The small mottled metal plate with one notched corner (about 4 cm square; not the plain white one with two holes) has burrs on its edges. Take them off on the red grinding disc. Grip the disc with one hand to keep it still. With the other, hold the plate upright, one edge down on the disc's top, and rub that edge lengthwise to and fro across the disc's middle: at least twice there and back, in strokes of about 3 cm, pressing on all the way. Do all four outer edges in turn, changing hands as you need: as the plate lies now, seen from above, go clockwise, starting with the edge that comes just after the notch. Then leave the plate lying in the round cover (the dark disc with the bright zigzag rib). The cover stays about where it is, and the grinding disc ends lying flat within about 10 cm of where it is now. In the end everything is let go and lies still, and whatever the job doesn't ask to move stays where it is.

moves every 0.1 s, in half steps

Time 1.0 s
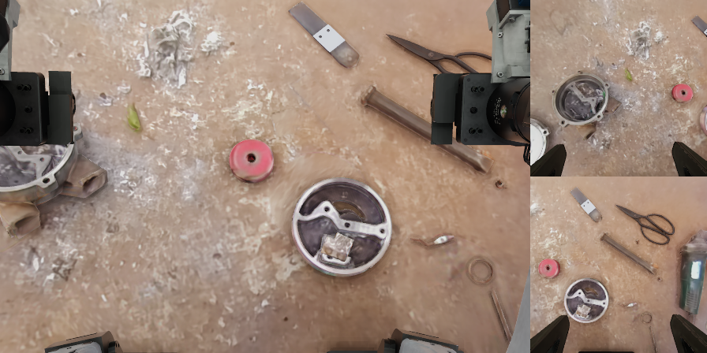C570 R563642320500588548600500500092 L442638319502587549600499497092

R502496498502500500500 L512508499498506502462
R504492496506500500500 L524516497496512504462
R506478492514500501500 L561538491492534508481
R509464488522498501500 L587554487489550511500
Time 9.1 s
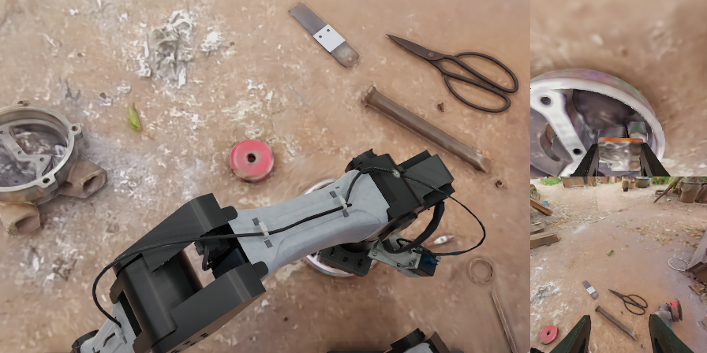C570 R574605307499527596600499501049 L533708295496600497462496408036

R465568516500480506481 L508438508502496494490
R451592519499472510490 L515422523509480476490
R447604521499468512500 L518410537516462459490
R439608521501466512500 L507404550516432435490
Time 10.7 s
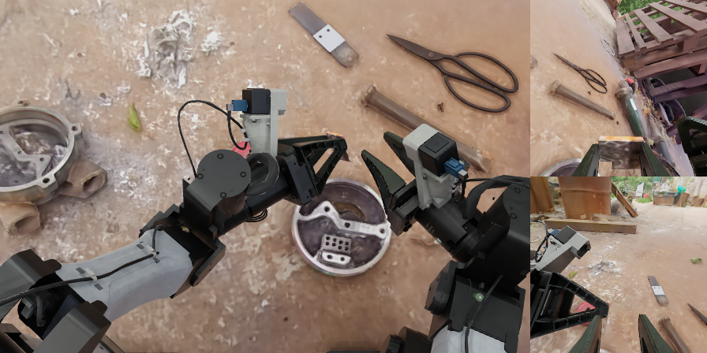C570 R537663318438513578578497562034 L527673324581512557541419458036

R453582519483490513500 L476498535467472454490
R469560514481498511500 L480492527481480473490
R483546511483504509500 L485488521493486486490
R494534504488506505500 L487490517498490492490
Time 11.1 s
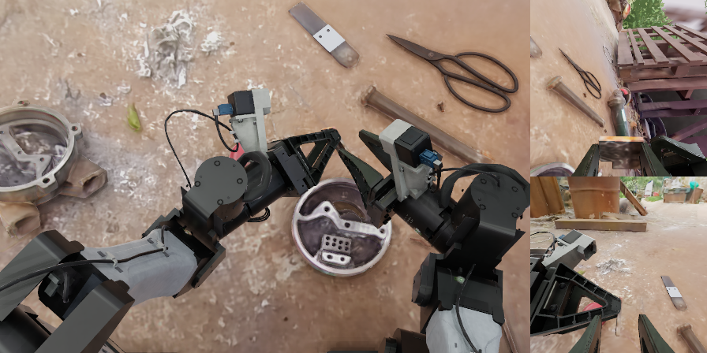C570 R532668321435513575575502566034 L526674326579509561532410471036

R496532500488504505500 L489488513500490496490
R496530496490502505500 L489488513502492496490
R494530496490502503500 L489488513504492498490
R494530494490500503500 L491488510504494498490
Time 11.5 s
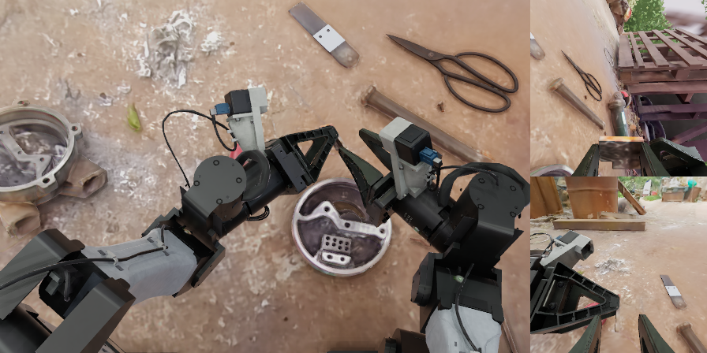C570 R532668322435513575576503565034 L525674327577508563532409473036

R494530494490500503500 L494488508504496498490
R496524496492500504500 L498490504
R496514498 L500490502
R498506498 L500492500
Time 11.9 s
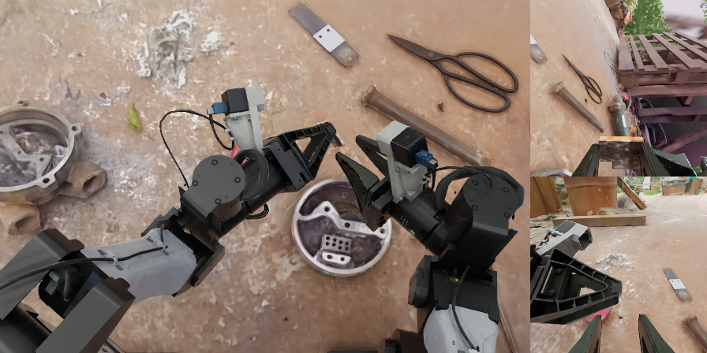C570 R532672321435515575576507564034 L524674328576508564532409473036

L500494500
L502494500
L502494498
L502494498
L502494500
L500494500
L500494500
L500494500
L500494500
L500494500
hold
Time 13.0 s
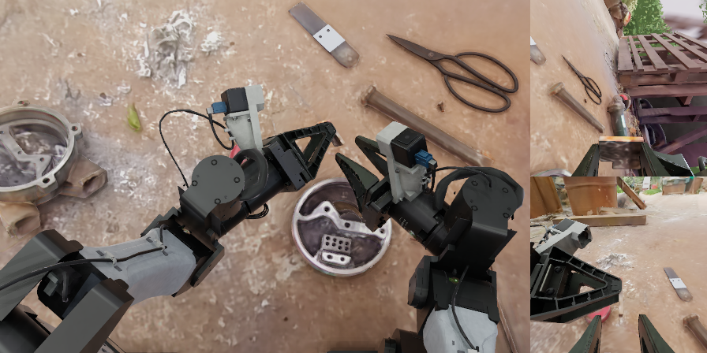C570 R532672321435515575576507564034 L524673328576507564532409472036

hold
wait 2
R494508508500502502500
R487518515498506502500
R485522519492506504500
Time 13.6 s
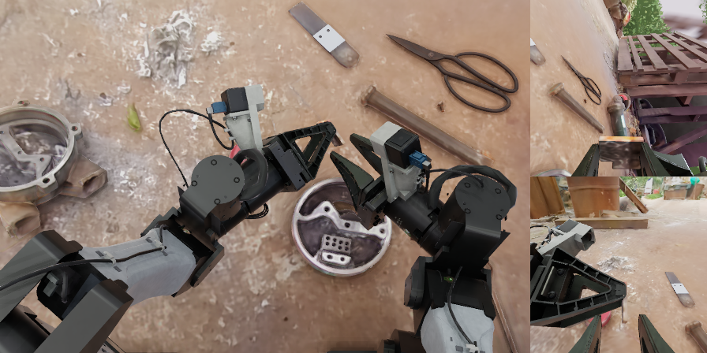C570 R529673322434514574575505566034 L524673328576507564532409472036

R489520523490508503500
R499510518494508502500
R503506512496506502500
R504498508
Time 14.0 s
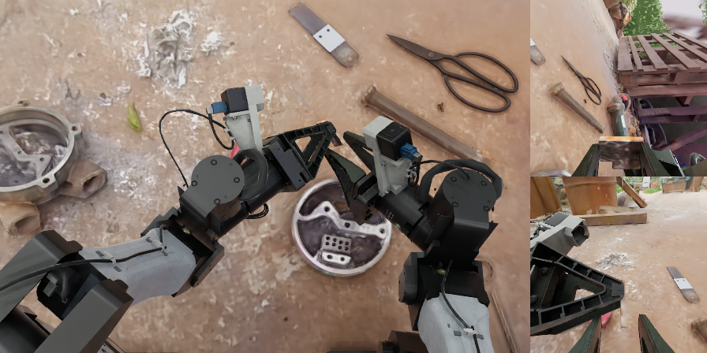C570 R528675324436516575576508564034 L524673328576507564532409472036

R502500504
R502498504
R502498504
hold
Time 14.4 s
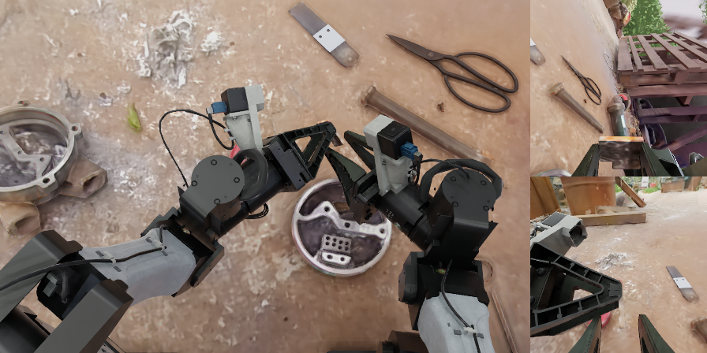C570 R529675324436516575577509563034 L524673328576507564532409472036

hold
hold
R502498502502500500482
R502496502502500500482
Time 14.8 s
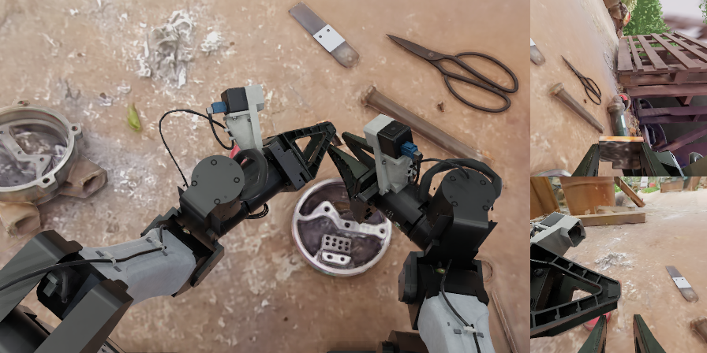C570 R529675325436516576577509563021 L524673328576507564532409472036

R502498502500500500475
R502498500500500500483
hold
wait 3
L500500500500500500515
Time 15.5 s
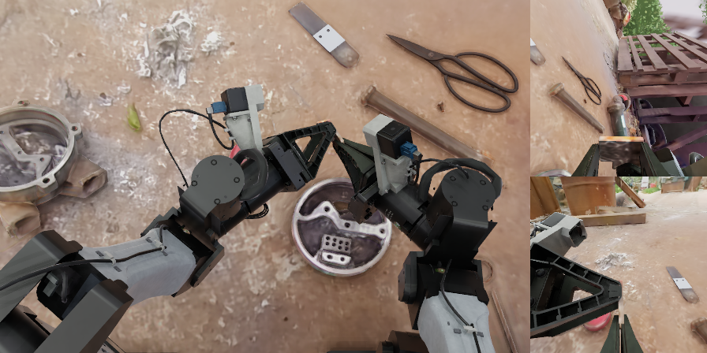C570 R529675324436516575577509563003 L524673328576507564532409472036

L500500500500500500515
L500500500500500500513
R500496502
R500496502
R500496502
R500496502 L496500496
R500496502 L490500491
